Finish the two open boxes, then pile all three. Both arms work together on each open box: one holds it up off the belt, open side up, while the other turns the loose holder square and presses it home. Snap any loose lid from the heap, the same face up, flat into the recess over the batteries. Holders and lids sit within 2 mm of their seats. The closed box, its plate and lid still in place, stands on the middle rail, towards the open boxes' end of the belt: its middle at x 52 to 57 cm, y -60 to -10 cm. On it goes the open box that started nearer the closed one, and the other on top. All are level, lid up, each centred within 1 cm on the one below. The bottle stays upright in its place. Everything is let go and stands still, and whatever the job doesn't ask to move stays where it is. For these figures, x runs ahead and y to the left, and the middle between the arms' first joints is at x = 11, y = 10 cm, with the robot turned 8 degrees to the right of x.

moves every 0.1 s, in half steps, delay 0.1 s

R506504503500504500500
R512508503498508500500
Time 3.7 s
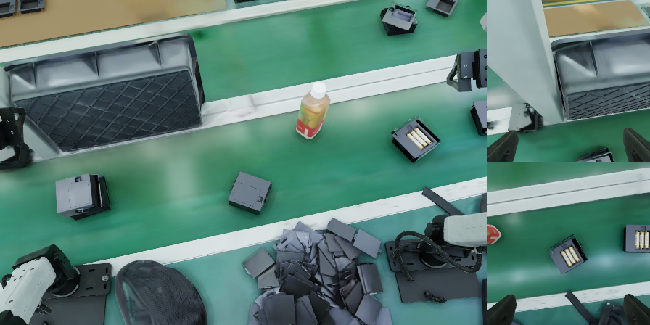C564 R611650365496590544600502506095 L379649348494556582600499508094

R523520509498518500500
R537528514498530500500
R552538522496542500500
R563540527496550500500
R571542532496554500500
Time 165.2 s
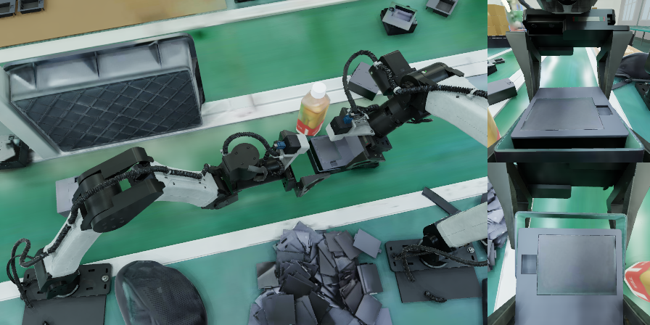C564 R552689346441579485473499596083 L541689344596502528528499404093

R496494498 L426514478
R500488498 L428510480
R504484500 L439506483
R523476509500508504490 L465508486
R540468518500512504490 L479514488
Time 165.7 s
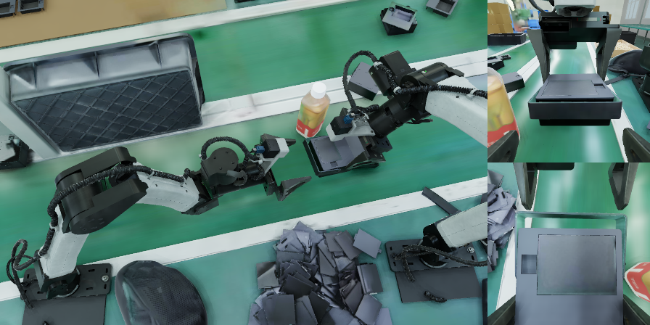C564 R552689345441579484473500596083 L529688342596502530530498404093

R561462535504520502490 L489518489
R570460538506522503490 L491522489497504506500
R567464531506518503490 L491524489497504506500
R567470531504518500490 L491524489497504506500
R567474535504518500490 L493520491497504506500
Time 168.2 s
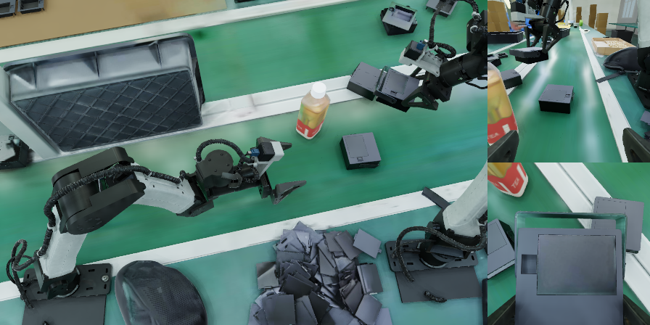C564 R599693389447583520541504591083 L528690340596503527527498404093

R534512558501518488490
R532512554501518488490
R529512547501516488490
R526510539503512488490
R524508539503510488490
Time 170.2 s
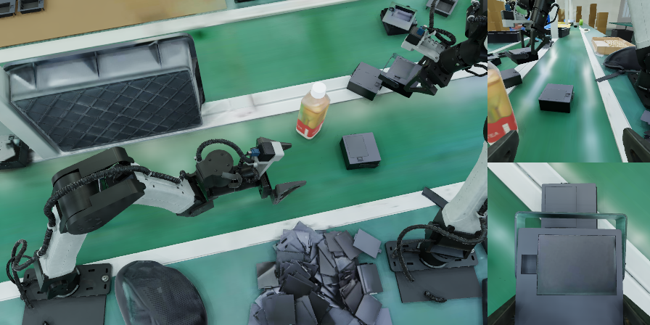C564 R606697402458587526555502583083 L528690340596504527527498404093

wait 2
R489500505
R481502510
R463504522
R450504531502498498490
R444506538
R443504540
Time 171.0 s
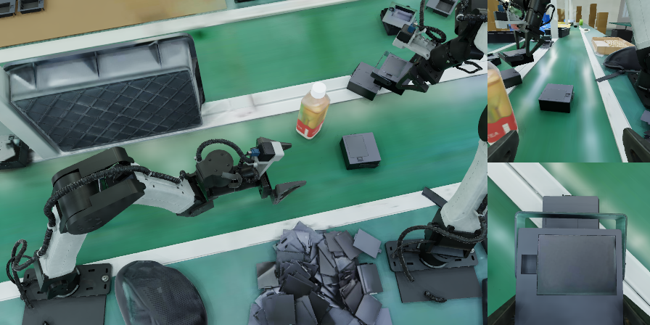C564 R600697405457587526554501584083 L528690340596504527527498404093

R451504541502500496490
R460504536
R471504527
R482506520
R488510517
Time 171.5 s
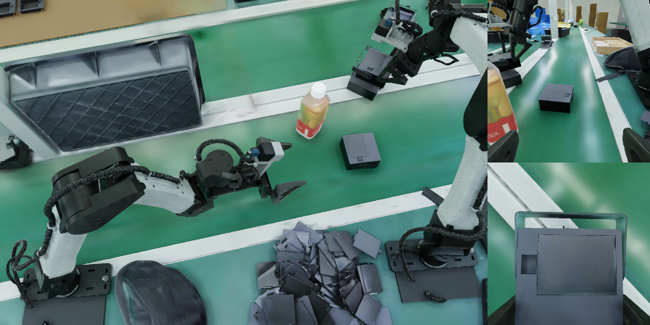C564 R590699412458587525552500585083 L528690340596504527527498404093

R495514513
R497516510
R499516508
R500520504
R500526500
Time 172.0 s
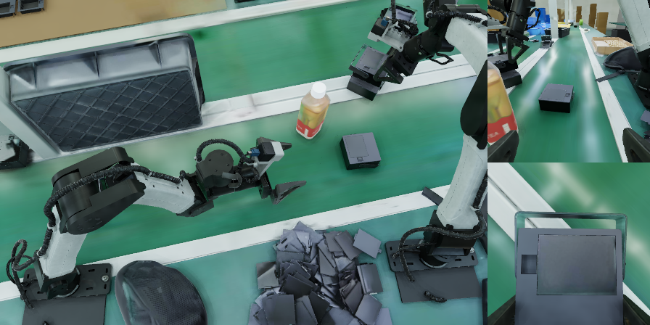C564 R589700414459587527553499585083 L528690340596504527527498404093

R500532496
R501534494
R501532492
R501526494
R501522494
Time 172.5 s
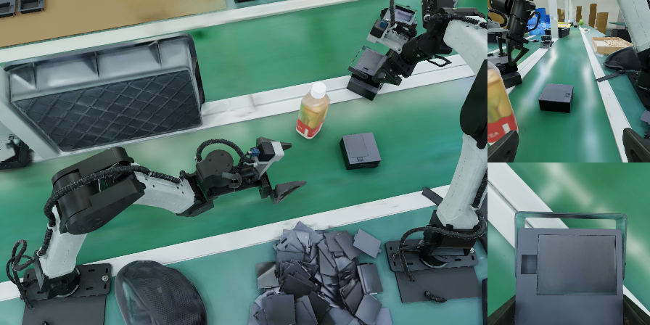C564 R589702414459587527553499585083 L528690340596504527527498404093

R501518494
R499518492
R499518492
R499516492
R500508496
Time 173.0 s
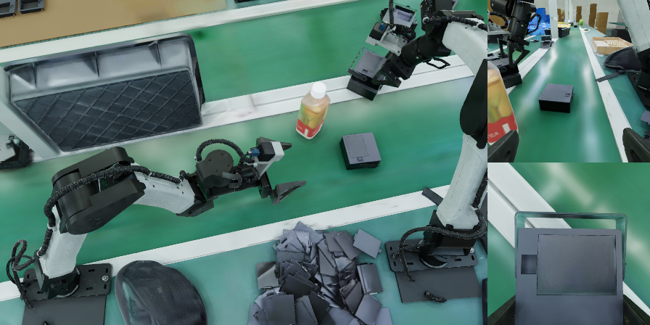C564 R589704414459587527553499585083 L528690340596504527527498404093

hold
hold
hold
R500500500500500500514
R500500500500500500513
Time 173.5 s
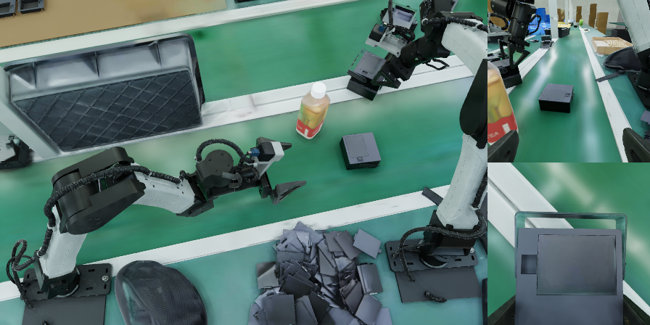C564 R589704414459587527553499585084 L528690340596504527527498404093

R500500498500500500510
R500502496
R499502494
R499502494
R499496494
R499488494
R500474496
R499458494
R499442492498506500500
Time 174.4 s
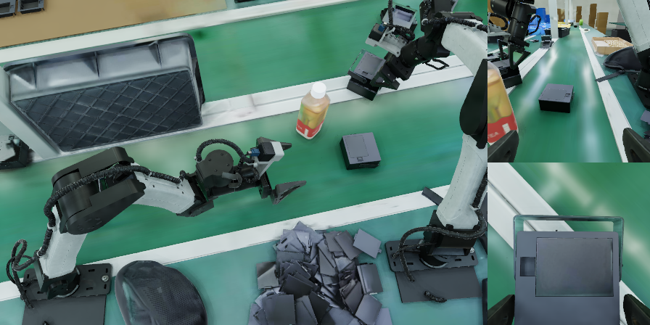C564 R589704414459587527553499585094 L528690340596504527527498404093

R497430490500512500500
R493430473500524500500
R490424463502534500500
R484428440504544498500
R481440432506550499500
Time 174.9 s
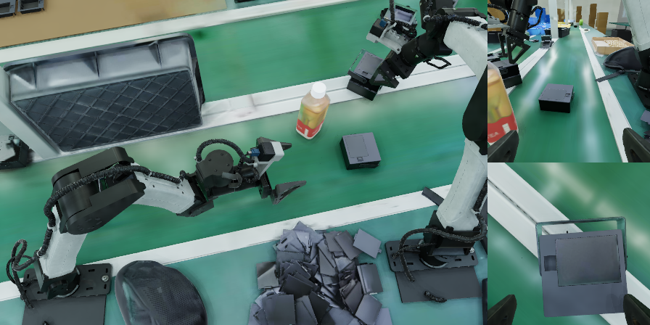C564 R586697407462588528563503577094 L528690340596504527527498404093

R481458430508552497500
R483466436510552497500
R491468453512548497500
R493472457514546498500
R493474453514546498500
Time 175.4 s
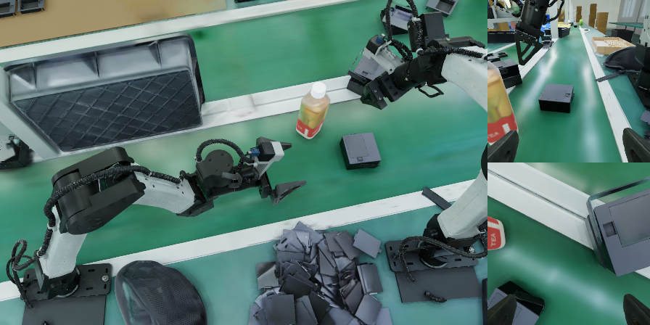C564 R580695390470589534579503561094 L528690340596504527527498404093

R490478445514546498500
R488480442514546498500
R492484445514548498500
R494488447514548498500
R498496447514550498500
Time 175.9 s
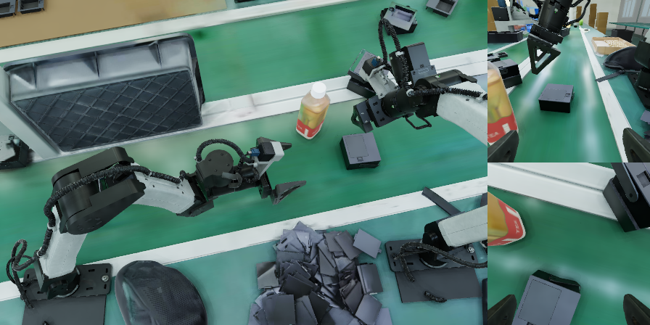C564 R574697372480590539591502542094 L528690340596504527527498404093

R501500454514550498500
R504500464514546498500
R508502481516542500500
R511504491516536500500
R512504497516532500500
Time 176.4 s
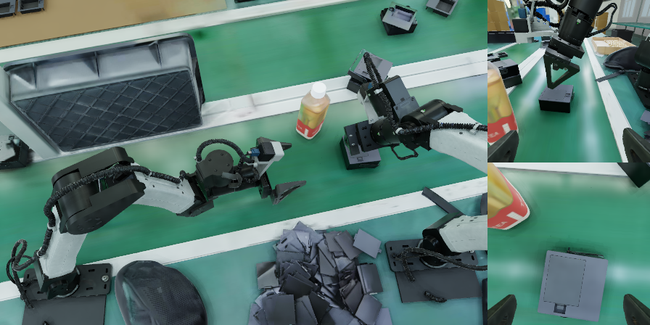C564 R571702361490590542597500525094 L528690340596504527527498404093

R512496505516526500500
R509492511516520500500
R510490517516514500500
R508494517516512500500
R508496517514510500500
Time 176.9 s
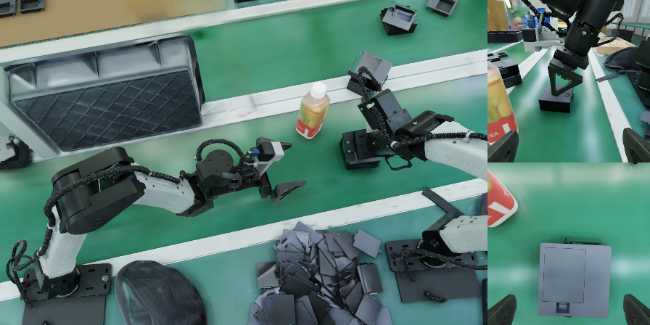C564 R571706358494590543599499515094 L528690340596504527527498404093

R508492517514508500500
R506492517514506500500
R508494517514506498500
R508492517512506497500
R508488519512506497500
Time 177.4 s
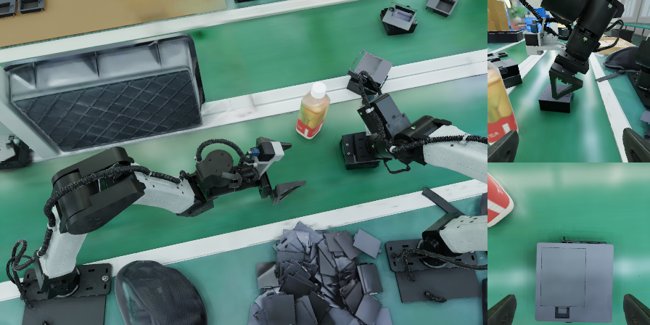C564 R571708358494590544599500514094 L528690340596504527527498404093

R506486519512504497500
R508486517510504497500
R508486517510504497500
R508488515510504497500
R509488513510504497500
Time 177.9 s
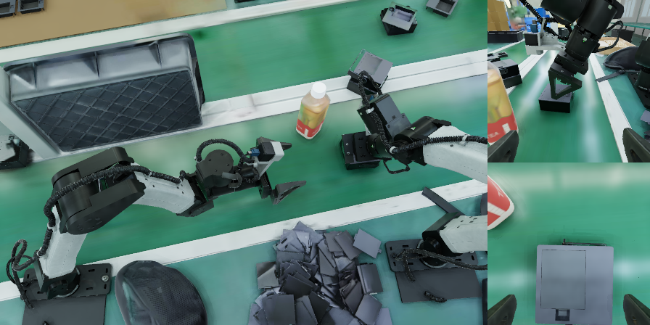C564 R571708359494589546599500513094 L528690340596504527527498404093

R507490511508504497500
R505492507
R502492504
R500494500
R498496500
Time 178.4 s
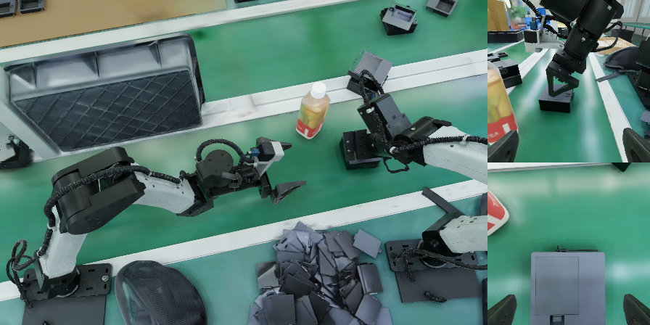C564 R573707361497587549599497511094 L528690340596504527527498404093

hold
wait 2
R498508498498500502500
R498512498
R498516498
R498520498496500504500
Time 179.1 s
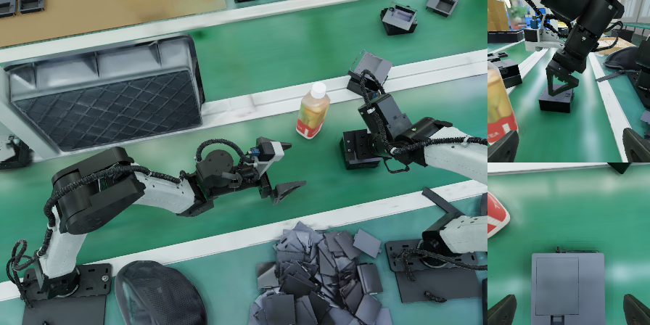C564 R573707360497587550599498511094 L528690340596504527527498404093

R498522500
R498522500496500504500
R496520498496498504500
R496518498494498503500
R496516498494498503500
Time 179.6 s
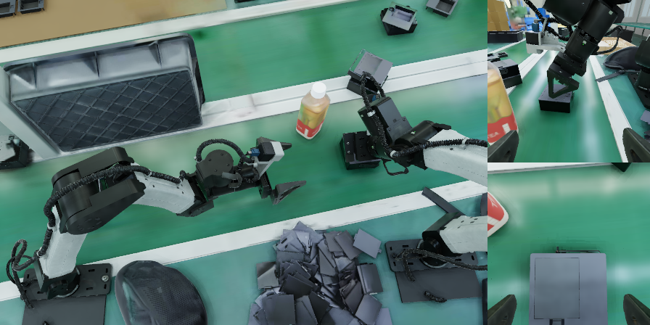C564 R573708361496586551599498511094 L528690340596504527527498404093

R496514498494498503500
R496516496494498503500
R498516496492498501500
R498520496494498501500
R498520498
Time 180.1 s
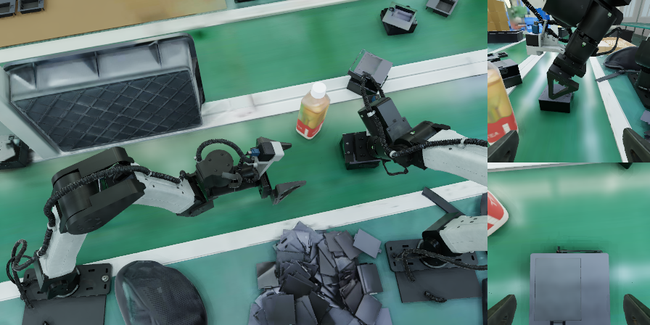C564 R572710360495587549599499511094 L528690340596504527527498404093

R498518498
R498518500
R498518502
R498518504
R498512504
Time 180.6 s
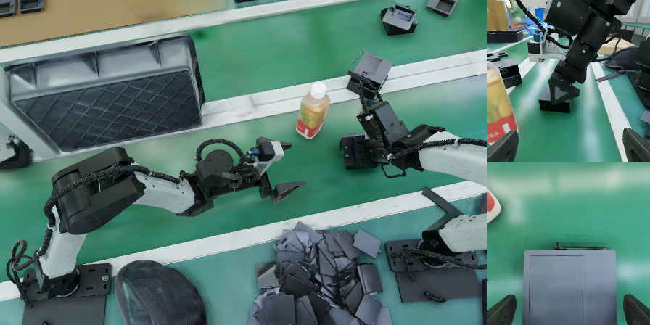C564 R572714360495588548599500511094 L528690340596504527527498404093

R498504504
hold
hold
hold
hold
